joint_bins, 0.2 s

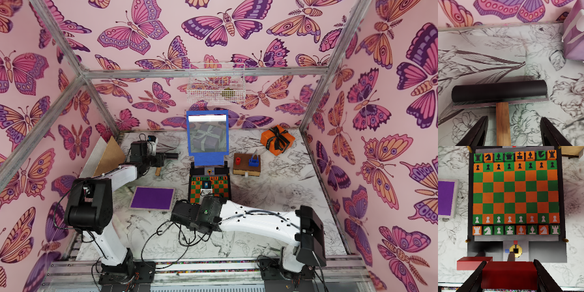R joints 75 95 84 -70 28 72, 166 -3 177, 48 3 -87, 1 -100 -3, 48. L joints -4 107 63 2 7 1, 492 252 89, 74 -17 -65, -17 -98 7, 57. Camera -93 -46 888, 63 -1 -78, -2 -100 -1

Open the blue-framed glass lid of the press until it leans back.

128 129 128 129 128 128 99 128 126 124 127 122 127 157
